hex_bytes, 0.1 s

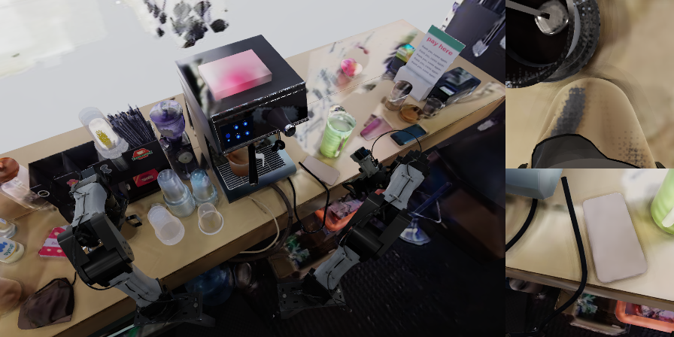R 341 793 469, -46 72 52, 76 1 65, 92. L -479 873 340, -14 99 -5, -4 4 100, 69. Camera 959, -1 84 54, 100 1 0

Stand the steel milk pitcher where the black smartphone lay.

80080080080080080000178F76B7ED7F07FD86C5C6
